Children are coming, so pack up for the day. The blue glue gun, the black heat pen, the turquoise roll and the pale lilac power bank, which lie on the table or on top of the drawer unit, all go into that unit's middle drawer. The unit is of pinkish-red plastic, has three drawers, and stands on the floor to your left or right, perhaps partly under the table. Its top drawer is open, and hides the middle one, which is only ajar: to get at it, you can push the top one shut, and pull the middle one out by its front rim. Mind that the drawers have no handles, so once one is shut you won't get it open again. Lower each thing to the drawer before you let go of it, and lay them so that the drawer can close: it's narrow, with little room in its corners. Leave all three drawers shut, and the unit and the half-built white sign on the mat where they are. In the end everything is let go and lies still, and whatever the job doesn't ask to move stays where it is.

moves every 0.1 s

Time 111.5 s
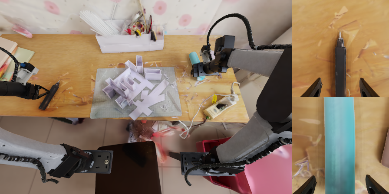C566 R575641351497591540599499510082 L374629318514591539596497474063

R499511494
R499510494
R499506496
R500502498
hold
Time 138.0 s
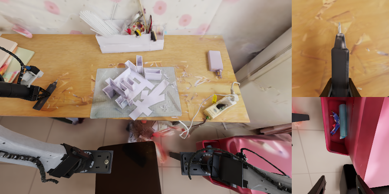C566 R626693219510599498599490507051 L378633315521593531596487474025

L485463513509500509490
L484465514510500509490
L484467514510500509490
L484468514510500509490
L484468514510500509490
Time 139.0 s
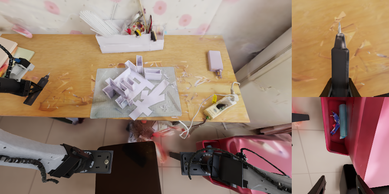C566 R626693219510599498599490507051 L374623318513592538596497474025

L501503502
L501503502
L501503501
L501504500
L500504500
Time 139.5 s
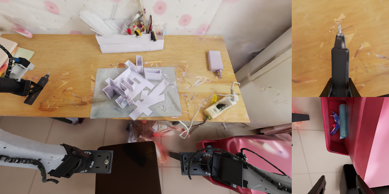C566 R626693219510599498599490507051 L375623319514591539596497473025

L500504500
L500504499
L500503499
L500502499
hold
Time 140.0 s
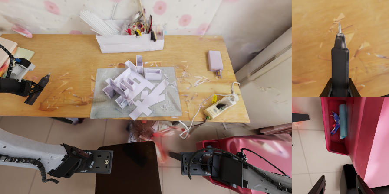C566 R626693219510599498599490507051 L375623319514591539596497472025

hold
hold
R506493509504503502511 L515498502497498496490
R511487517508505503511 L529495504495497493490
R515481525512508505506 L542492505494496490490
R516482522511507503500 L539491503494496491490
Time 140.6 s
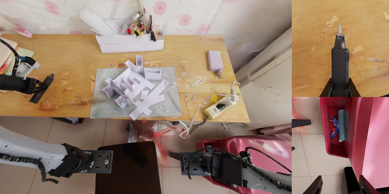C566 R629690222509600503600491504061 L381624321519591536596491473025

R511479525512509506500 L540487501494495490490
R503477529513510509500 L542484499494494489490
R505473533514511510500 L548482500494493488490
R505476528512509508500 L541483499495494490490
R503474528512510509500 L543484499494494489490
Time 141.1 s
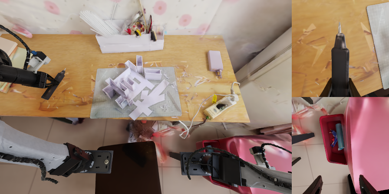C566 R634682231504599515600497494061 L395621324528591531595478476025

R499471529512511511500 L545486498493494488490
R501466533513511512500 L549485498492493487490
R502470528511509509500 L541485498494494489490
R500468528511510510500 L542484498494494489490
R495466529511510512500 L543484498493493488490
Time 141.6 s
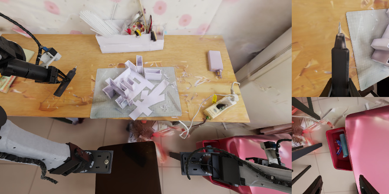C566 R636672240497596527599507485062 L410618326539589525592465482025

R496460532512511514500 L548483499492493487490
R499465528510509511500 L541484498494494490490
R496464527510510512500 L542482498494494489490
R491462528509510513500 L542481499494493489490
R491457531510510514500 L547481499493493487490
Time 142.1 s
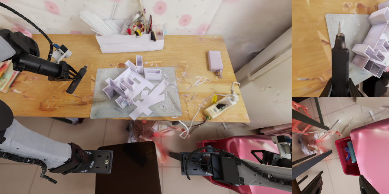C566 R636660249489592537595520477062 L425616328549585520587452489025

R494462526508508511500 L540483498494494490490
R493461525508509512500 L541482499494494489490
R489460525508510514500 L541481499493494489490
R488455528508510515500 L546480500493494487490
R490461525507508512500 L539482499494495489490
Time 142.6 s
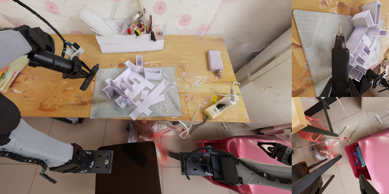C566 R634648257483588544590533471062 L441613329559579516581441496025

R488460525507508512500 L539481501494494489490
R485459525506509514500 L540480502494493489490
R484454528506510515500 L545479504494493488490
R488460524505509512500 L538480504496495490490
R487460525505509513500 L538479505496494489490
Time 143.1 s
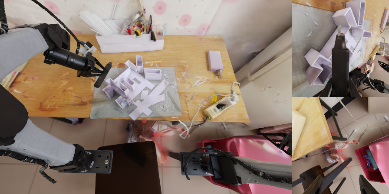C566 R631635265476583550583544466062 L456610330568573511573432504025

R485461527505510514500 L539479506496494488490
R484457531506511515500 L544478507495493487490
R486463526505509512500 L537480505496495489490
R486463527505510512500 L538481505496495489490
R485463530504511514500 L539481506495495489490
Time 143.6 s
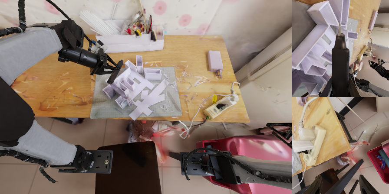C566 R626624273470578556573556461062 L471607332575565509564424512025

R483460535505512515500 L544481508495494488490
R487465529504510512500 L537483506495495489490
R487466530504511512500 L538484507495496489490
R486467532504512513500 L539486507494496489490
R483465538504512514500 L544487508493496488490
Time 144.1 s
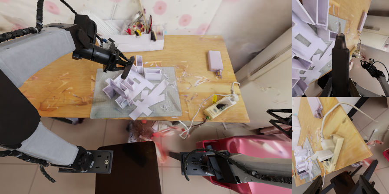C566 R620615285466572561560566455062 L485602334582557509555418519025

R487469532504511511500 L537490507494497490490
R487471533504511512500 L538491508494497490490
R487473535504512512500 L539491510494496490490
R484472540505512513500 L544489511494496489490
R488476534505510510500 L537490509495497491490
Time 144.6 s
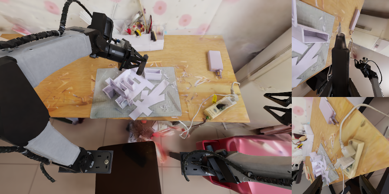C566 R614607297464566566546574451062 L501601336587549506545415527025

R486478533505510511500 L539490509495498490490
R485481534505510513500 L540489511495498490490
R479480539505510514500 L545487513495498489490
R485481533505508511500 L538486512497499491490
R483478531506507511500 L539484511498499491490
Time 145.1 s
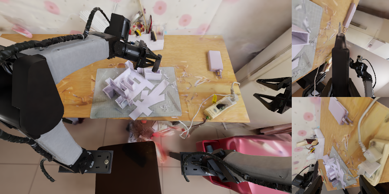C566 R606602308461560570530580449062 L516601338591541503538414535025

R481477530506506513500 L541484512497499491490
R473476532506505515500 L546485513497499490490
R478478527506504512500 L538487511498500491490
R477476524506503513500 L539487510497500491490
R476475523505502514500 L540485511497500491490
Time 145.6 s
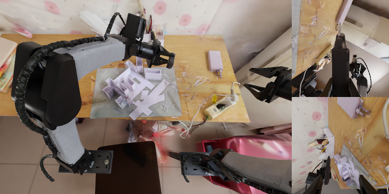C566 R596597317455551573515585449062 L530600341594534500531414540025

R469473524505501516500 L546484513497500490490
R474476520505500513500 L537485510498499492490
R474476517505500513500 L539486508498500492490
R473475516504499514500 L540485509497499491490
R468474515504497515500 L544485513498499490490
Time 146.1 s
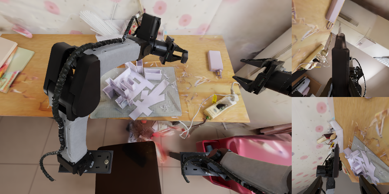C566 R584591323446542573499586449062 L545599344596527497525414545025

R473475513504497512500 L538486509498499492490
R477477510504498511500 L534487508498499493490
R480479508503498509500 L528486508499499493490
R481481507503497508500 L525485510500498493490
R484481507504497507500 L522488508500498494490
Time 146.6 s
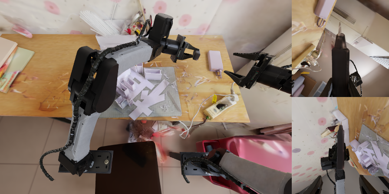C566 R575587325439535571489585448062 L557598346598520494521416550025

R487483505504497506500 L520489506500498495490
R488485504504497504500 L518489505501498495490
R489485504504497503500 L516489505501498495490
R489486504505497503500 L515489506502498496490
R490486504505498503500 L514489506502498496490
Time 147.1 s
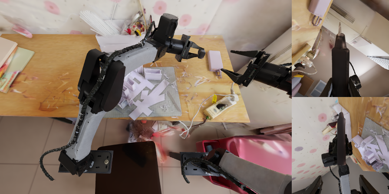C566 R571585326436532569484583447062 L562598347598517493519416552025

R490487503505498502500 L514489506502498496490
R492486504505498501500 L512491504502498497490
R494487504505498500500 L509492503502497497490
R496489503505498500500 L507492503502497497490
R497489503505498499500 L505492503502497498490
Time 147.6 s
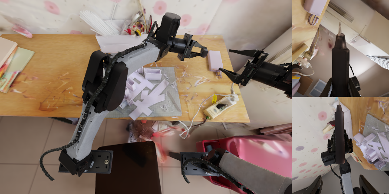C566 R570584326435531569482583447062 L564597347598516492518417552025

R497489503505498499500 L505493504503497498490
R497489503506498499500 L505493504503497498490
R498490503505498499500 L504493503503497498490
R499492502504499499500 L503494503502498498490
R500495501 L502496502
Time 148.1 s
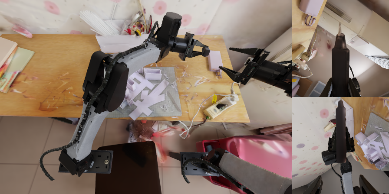C566 R569582327434528569483585449062 L565595348599515495515415551025

R500496501 L500498502
R500497501
hold
hold
hold
hold
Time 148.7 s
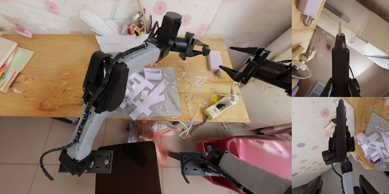C566 R569582327433528569483585450062 L565595348599514495514415551025

R491505510
R482510518
R479514521
R485517521498503500500
R493515521499505499500
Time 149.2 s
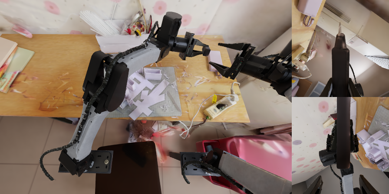C566 R560582332430526567486586451062 L565595348599514495514415551025

R496516520498505499500
R498518516497505500500
R500520513496505500500
R500520511496505500500
R499519511496504500500
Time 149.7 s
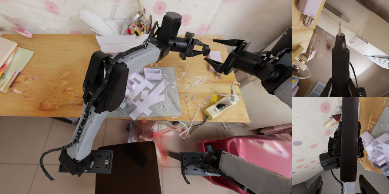C566 R557582337432525568485587453062 L565595348599514495514415551025

R500519510496504500500
R500520510496503500500
R500520510496503500500
R500520509496503500500
R501518506496503499500
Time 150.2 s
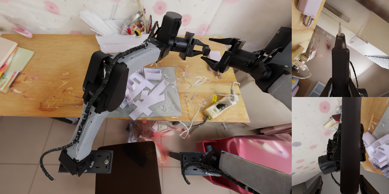C566 R555583339431525568485587453062 L565595348599514495514415551025

R503517505496504499500
R504517503496504499500
R504517503496503500500
R504517503496503500500
R504517502496503500500
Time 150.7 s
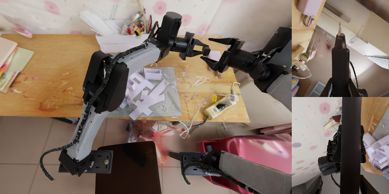C566 R555584340432526569485586452062 L565595348599514495515415551025

R503515502496503500460
R503510501498502500460
R502504501499501499460
R501500501501500499476
R501500501501500499476
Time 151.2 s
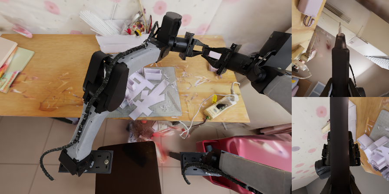C566 R556588340433528569483585450025 L565595348599514495515415551025

R501499501501500499476
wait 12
L500500499500500500538
L500499499500500500538
L500500500500500500530
R499495499
R499494498
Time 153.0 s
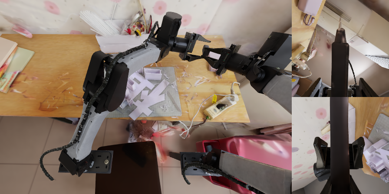C566 R556589340434529570485585450025 L565595348599514494515415551062

R498494499
R498495499
R510493490501500500490 L485498502
R522491481501501499490 L470495503
R532490473502502497490 L459492501
R525490476502501496490 L462483503503500499500
R522498480503500493490 L461473500507500500531
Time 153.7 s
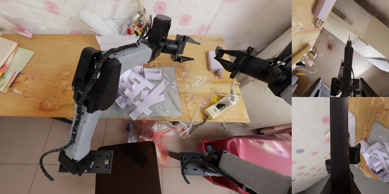C566 R568586335440530574485586452025 L555598349599516496516417554069

R523507483503500490490 L461473492509502503531
R529513484503502488490 L457479486507503506516
R524511488502502489490 L466485487505503505500
R523512488502502487490 L463491486505503509500
R527514488502503485490 L461496482506503513500
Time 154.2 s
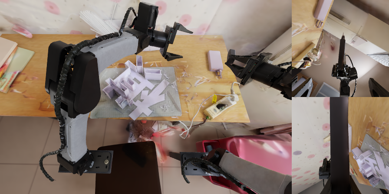C566 R578589331447535577494589456025 L542590348597522497521413545092

R533518486501504483490 L458497477506503516500
R538520483500506481490 L453493476507502517500
R537522481499504481490 L451493476508501518500
R535523480498504481490 L451496477508501519500
R534524478497503481490 L452498477508501519500
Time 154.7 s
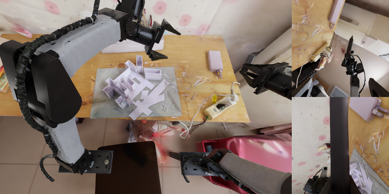C566 R594594324463544582510590457025 L526586342592539499537414535092

R533525475496502481490 L452498477508501520500
R532526473495501481490 L451495478508501519500
R531527470494500482490 L451492478508501519500
R528526468493499482490 L451491478509501519500
R526525467492499482490 L451492477509502519500
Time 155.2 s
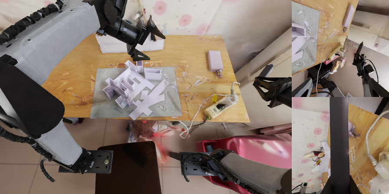C566 R609601313479554581529583452025 L509583337582557504554420525092

R516520475493498487490 L463495480506502515500
R514520473492497488490 L463495481505502515500
R514521469492496488490 L462495481505501515500
R518523463491496487490 L457493479506501517500
R513521469492497490490 L463492481506501514500
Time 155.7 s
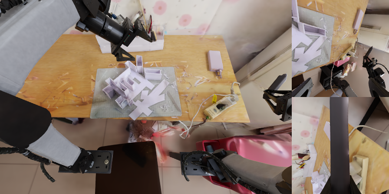C566 R618607302491563577543572446025 L496581333572569509567428518092

R509520468491495491490 L462492480506501514500
R506520465490494491490 L461494480506501515500
R507522459489494490490 L456494479506501517500
R505520464490495493490 L463496480504501515500
R499519464490492494490 L462497479504501515500
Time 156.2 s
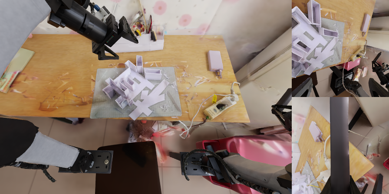C566 R625611288500571570555559441025 L484577329562577517577436510092

R495520462490491495490 L460498479504501516500
R494520457489490494490 L455496477505501517500
R493518463491491496490 L462498478503501515500
R488519464490489497490 L463499477503501515500
R485521463490487499490 L462502477502501516500
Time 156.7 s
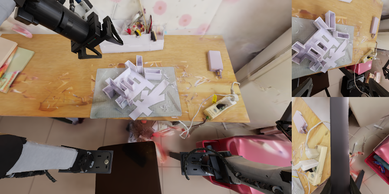C566 R628616273505578562566544439025 L471573325550583525585448504092

R483522458490486499490 L456501477503501517500
R483520465492488501490 L463501479502501515500
R481522467492486500490 L462500478502501515500
R481525468492484500490 L461501477502501516500
R480529464491484500490 L456500476503501517500
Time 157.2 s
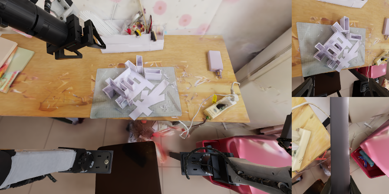C566 R628622258506585553577530444025 L458570321536587533592462500092

R479526472493487503490 L465501478502501515500
R476530475493486504490 L465500478502501515500
R476534476493485504490 L463501478502502516500
R476541472492484503490 L456500477503501517500
R479533478494488504490 L466501480502501514500
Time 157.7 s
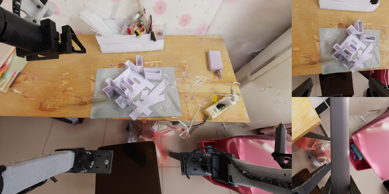C566 R627632246504590543586519453025 L444567316521588541597477498092

R481534481493487502490 L467500479502502514500
R483537482493486502490 L465500480502502515500
R481544479492485502490 L458499479503501517500
R481537484494489504490 L468500482502501514500
R482538485493489503490 L482501487501502509500
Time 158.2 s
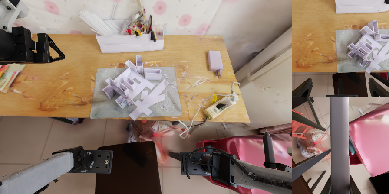C566 R627644237504594534593509464025 L432564310508587548600493497092

R484540487493488502490 L493504493499502505500
R483547485492487502490 L495506496497501503500
R481541488494489503490 L496506495497500502500
R481540488493489503490 L496506495497500502500
R480542487491488502490 L497506496497500501500
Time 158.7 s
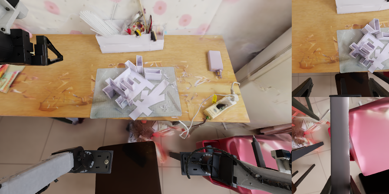C566 R628657230506597524597499477025 L431565310507588548600495494092

R477548486490487502490 L498504496
R475538491493490504490 L499502497
R475537490492490503490 L500502497
R475538488490489502490 L501501498
R470543488489488504490 L501501498
